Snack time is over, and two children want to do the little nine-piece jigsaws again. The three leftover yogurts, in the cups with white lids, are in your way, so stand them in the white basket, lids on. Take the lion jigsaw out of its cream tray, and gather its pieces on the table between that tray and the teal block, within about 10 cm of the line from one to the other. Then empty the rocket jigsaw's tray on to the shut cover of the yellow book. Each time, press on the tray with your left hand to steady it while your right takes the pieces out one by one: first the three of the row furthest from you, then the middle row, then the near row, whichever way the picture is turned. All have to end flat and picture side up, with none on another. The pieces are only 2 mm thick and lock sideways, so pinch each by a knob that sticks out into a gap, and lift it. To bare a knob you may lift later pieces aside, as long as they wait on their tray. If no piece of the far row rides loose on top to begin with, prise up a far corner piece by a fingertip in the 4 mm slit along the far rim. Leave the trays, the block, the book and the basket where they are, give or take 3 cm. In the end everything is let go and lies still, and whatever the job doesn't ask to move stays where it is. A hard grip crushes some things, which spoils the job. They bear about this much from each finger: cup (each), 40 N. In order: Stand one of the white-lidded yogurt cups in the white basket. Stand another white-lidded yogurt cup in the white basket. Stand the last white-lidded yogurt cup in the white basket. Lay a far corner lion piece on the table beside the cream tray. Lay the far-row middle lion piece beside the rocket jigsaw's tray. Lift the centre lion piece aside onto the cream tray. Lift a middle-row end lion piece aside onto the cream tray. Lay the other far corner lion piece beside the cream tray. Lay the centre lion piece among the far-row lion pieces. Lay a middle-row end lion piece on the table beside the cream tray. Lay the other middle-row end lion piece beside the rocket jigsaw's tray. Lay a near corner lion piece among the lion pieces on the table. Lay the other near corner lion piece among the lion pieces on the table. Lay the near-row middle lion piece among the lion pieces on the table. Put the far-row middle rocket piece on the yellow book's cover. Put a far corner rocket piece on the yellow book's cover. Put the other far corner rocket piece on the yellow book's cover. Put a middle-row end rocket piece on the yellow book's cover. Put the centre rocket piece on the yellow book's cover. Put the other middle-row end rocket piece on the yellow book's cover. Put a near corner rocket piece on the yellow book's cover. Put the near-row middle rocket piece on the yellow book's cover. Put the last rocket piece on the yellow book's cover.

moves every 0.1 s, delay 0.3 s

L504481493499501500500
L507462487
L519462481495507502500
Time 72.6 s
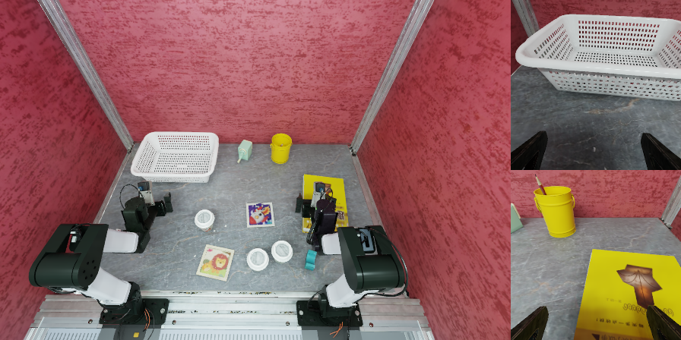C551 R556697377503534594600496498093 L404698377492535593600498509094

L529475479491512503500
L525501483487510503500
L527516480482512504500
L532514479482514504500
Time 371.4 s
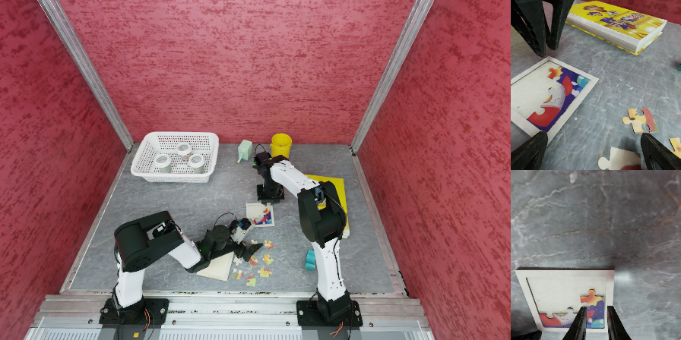C551 R513710373499600501600501507019 L502714342578540549555494417093

R498499501 L498509497497501502500
L498509496497501503500
L498509496497501502500
L498509496497501502500
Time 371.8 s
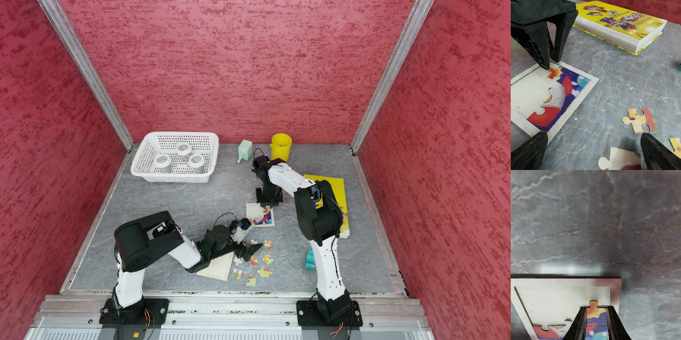C551 R513713372499600500600501508019 L502714342578540549555494417093

L498509496497501502500
L498509496497501503500
L498509496497501503500
L498509496497501503500
L498509497497501503500
L498509497497501503500
R499499503 L498509497497501503500
R498499506 L498509496497501502500
R498499506 L498509496497501503500
R498499506 L498509496497501503500
R499499504 L498509496497501503500
R499500504 L498509496497501503500
R499500504 L498510497497501503500
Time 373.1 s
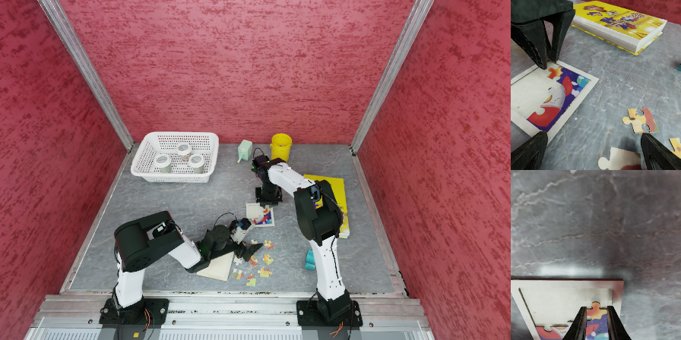C551 R512713373498600500600502508019 L502714342578540549555494417093

R499500503 L498509497497501502500
R500500502 L498509497497501503500
L498509496497501503500
L498509496497501503500
L498510496497501503500
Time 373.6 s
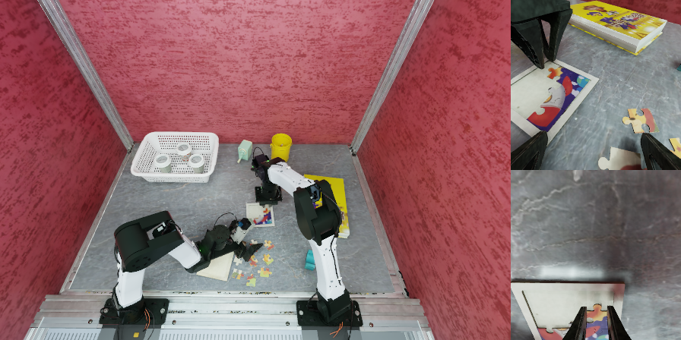C551 R512713374498600501600502508019 L502714342578540549555494417093

L498509496497501502500
L498509496497501503500
L498509496497501503500
R500504499499499499500 L498509497497501503500
R500509498498497499500 L498509497497501503500
R500511497497497498500 L498509497497501503500
R500511497497497499500 L498509496497501502500
R499507498498498499500 L498510496497501503500
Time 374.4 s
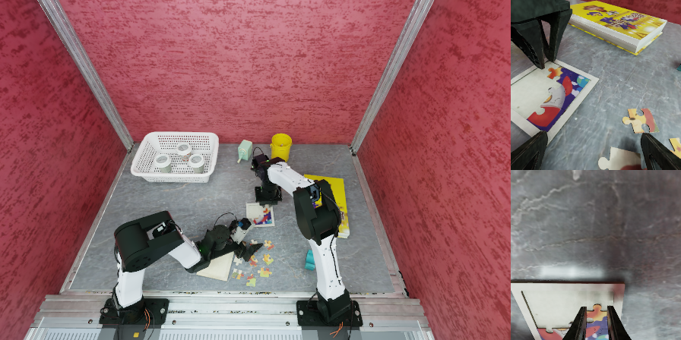C551 R512713374499600499600501508019 L502714342578540549555494417093

R499505498 L498509496497501502500
R500504498 L498509496497501502500
R500504498 L498509496497501503500
R499504498 L498509496497501503500
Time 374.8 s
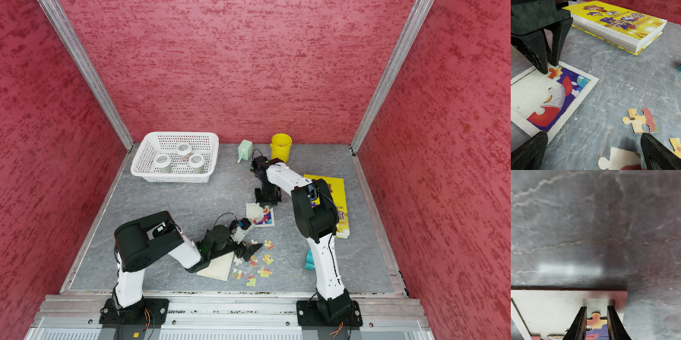C551 R512715373500600497600501509019 L502714342578540549555494417093

R499505498 L498509496497501502500
R499504498499498500495 L498509497497501502500
R500504498499499500495 L498509497497501503500
R500504498499499500492 L498509496497501503500
R501503498500500499493 L498509496497501503500
R502503499500500499495 L498509496497501502500
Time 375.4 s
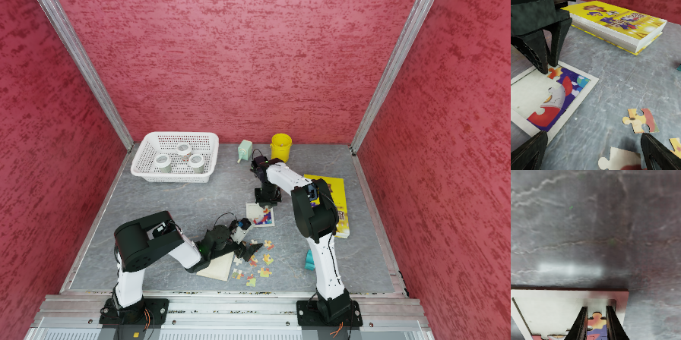C551 R512715373499600497600502510014 L502714342578540549555494417093

R503503499500500498495 L498509496497501502500
R503502499500500498495 L498509496497501503500
R503502499500500498495 L498509496497501503500
R503499499500500498505 L498509496497501502500
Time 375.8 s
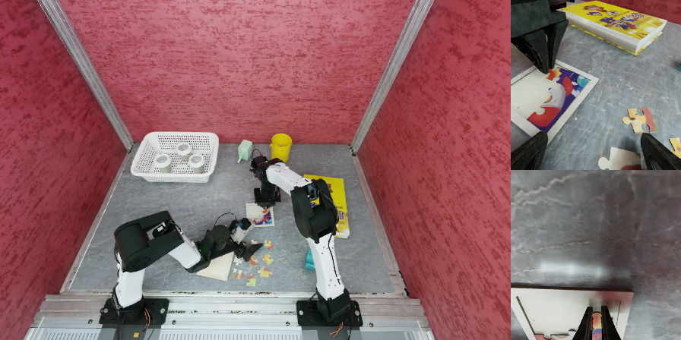C551 R511715373498600497599502510008 L502714342578540549555494417093

R502495500 L498509497497501502500
R502488500 L498509497497501503500
R502481500 L498509496497501502500
R502481500 L499509496497501502500
R502482500 L498509496497501502500
R502483500 L498509496497501503500
R501484502 L498509496497501503500
R499486503 L498509496497501503500
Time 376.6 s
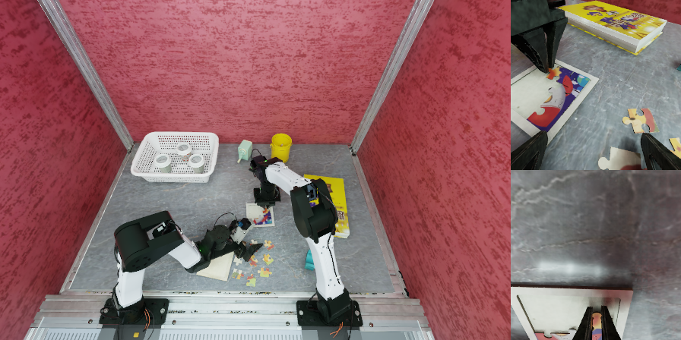C551 R511715373500600496599500511008 L502714342578540549555494417093

R498488504502501502500 L498509497497501502500
R498490504502501503500 L498509497497501503500
R498492503502501503500 L498509496497501503500
R498494502502500502500 L498509496497501503500
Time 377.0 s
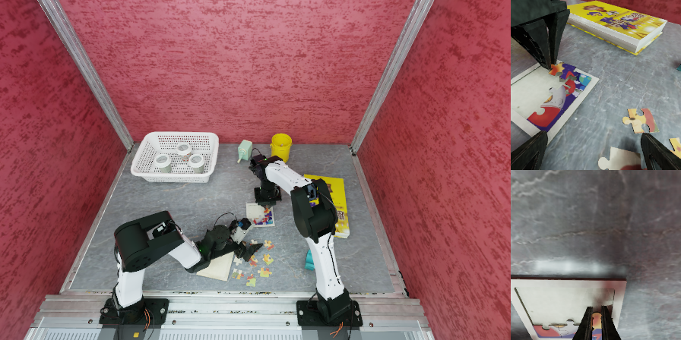C551 R512713372502600495599499511008 L502714342578540549555494417093

R497494502502500502500 L498509496497501503500
R497494502 L498509497497501502500
R498496502 L498509497497501503500
R499498501 L498509496497501503500
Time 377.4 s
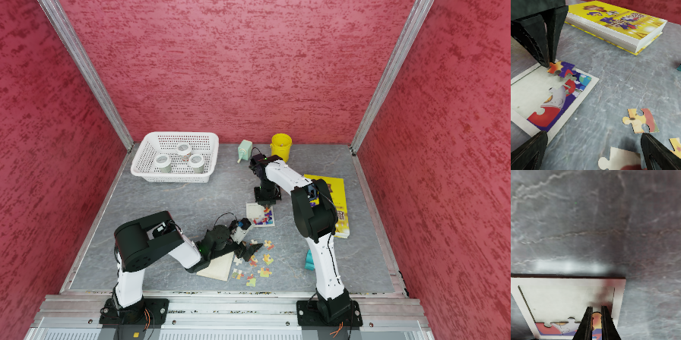C551 R512712373501600495599499511008 L502714342578540549555494417093

L498509496497501503500
L498509496497501502500
L498509497497501503500
L498509496497501503500
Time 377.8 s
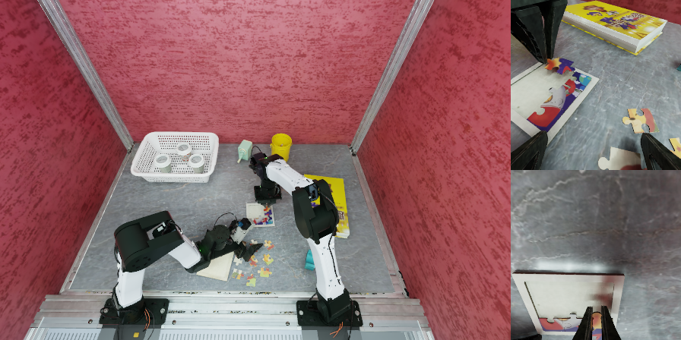C551 R512710373501600497599500511008 L502714342578540549555494417093

L498509496497501503500
L498509496497501502500
L498509497497501502500
L498509497497501503500
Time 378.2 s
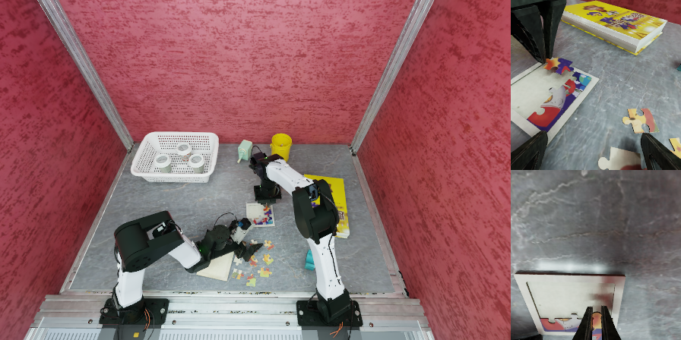C551 R511710373500600497599500511008 L502714342578540549555494417093

R513488499 L498509496497501503500
R526475499 L498509496497501503500
R539477498 L498509496497501503500
R549485497 L498510496497501503500
R549498494497500498500 L498509496497501502500
R547506492496499498500 L498509497497501503500
